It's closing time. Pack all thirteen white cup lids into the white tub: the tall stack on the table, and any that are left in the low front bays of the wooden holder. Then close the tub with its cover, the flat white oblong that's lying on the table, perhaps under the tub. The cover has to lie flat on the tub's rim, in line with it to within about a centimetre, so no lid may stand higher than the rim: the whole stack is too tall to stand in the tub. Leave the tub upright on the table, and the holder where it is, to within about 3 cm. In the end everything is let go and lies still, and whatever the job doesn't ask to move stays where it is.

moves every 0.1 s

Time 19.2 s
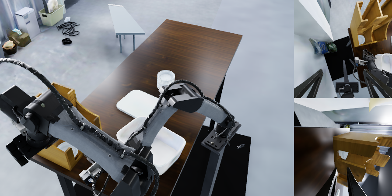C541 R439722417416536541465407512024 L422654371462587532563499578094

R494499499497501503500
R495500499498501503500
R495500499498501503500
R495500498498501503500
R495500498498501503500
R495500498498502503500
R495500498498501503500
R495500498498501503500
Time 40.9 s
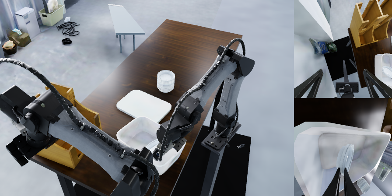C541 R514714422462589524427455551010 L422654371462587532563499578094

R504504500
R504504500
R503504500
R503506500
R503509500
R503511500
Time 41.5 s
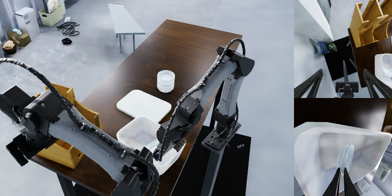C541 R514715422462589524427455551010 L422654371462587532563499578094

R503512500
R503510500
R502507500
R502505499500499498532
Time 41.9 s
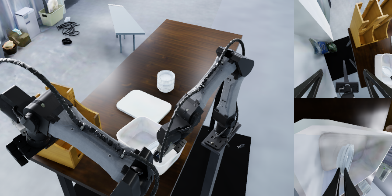C541 R514716422463590524427455551016 L422654371462587532563499578094

R502505499501499498532
R503505500501499498519
R503505500
R503504500
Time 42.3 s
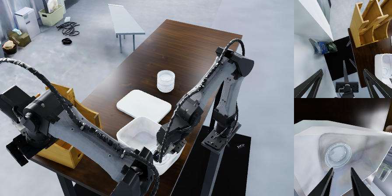C541 R514716422463590524427455551041 L422654371462587532563499578094

R503504500
R506494498
R509483496
R511471495
R510460495
R511463509497507501540
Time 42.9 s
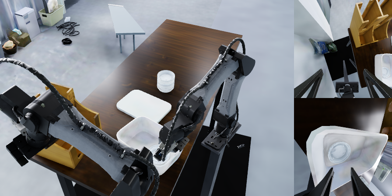C541 R516710419462590523426456551050 L422654371462587532563499578094

R512472524496514501540
R515483539495520501533
R514490545493523501513
R516495547493524501507
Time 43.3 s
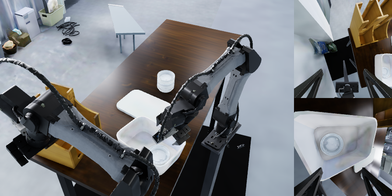C541 R518703430463589525440456567092 L422654371462587532563499578094

R515496545492524501500
R514496543491524502500
R514496542491523502500
R514496541491523502500
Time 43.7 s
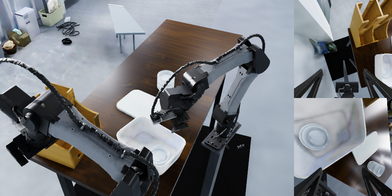C541 R521701446465590527462461584092 L422654371462587532563499578094

R513496539490522502500
R513498539490522502500
R513499538490521502500
R512500538490521502500
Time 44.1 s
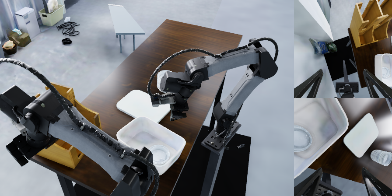C541 R524700461469591528489468594092 L422654371462587532563499578094

R511500537490520503500
R510501537490519504500
R508501536490518505500
R503500522493510504500
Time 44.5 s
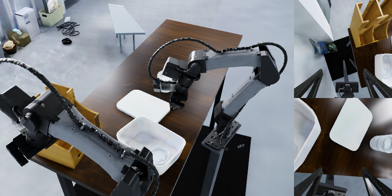C541 R528700475474592528517476596092 L422654371462587532563499578094

R501501522494506504500
R500501526494505504500
R502502538494508504500
R499501526496503503500
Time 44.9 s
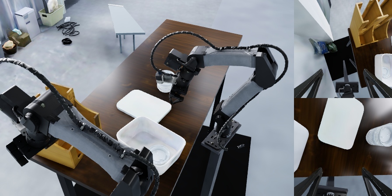C541 R531701486477594527531481593092 L422654371462587532563499578094

R496499525496502504500
R495497529496502506500
R497497541496507506500
R494495530498503506500
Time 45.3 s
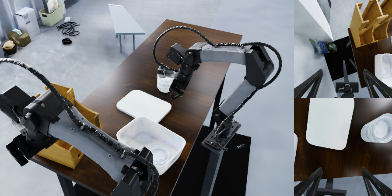C541 R534703496479595524540486590092 L422654371462587532563499578094

R492495529498502507500
R493496533498503507500
R496498543497507507500
R494497533498504506500
